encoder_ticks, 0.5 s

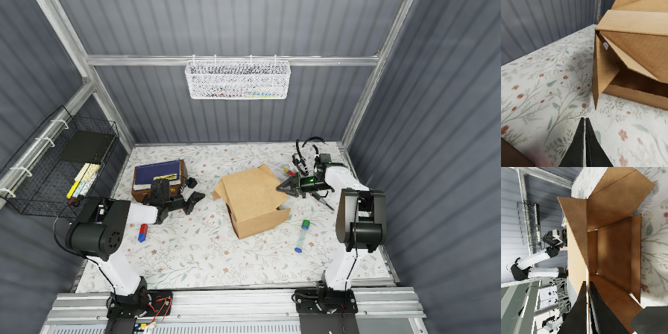R joints -3 105 73 -51 -66 -3, 354 -171 157, 11 91 -40, 13 -41 -90, 3. L joints -9 103 39 29 41 26, 385 142 66, 51 -74 -44, -82 -57 -1, 0. Camera -128 -49 877, 64 -1 -77, -2 -100 0
2012,3241,2877,1463,1300,2013,3,1945,3219,2488,2373,2518,2348,0

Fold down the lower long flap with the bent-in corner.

2014,3240,2876,1466,1320,2013,0,1942,3239,2485,2381,2503,2340,0
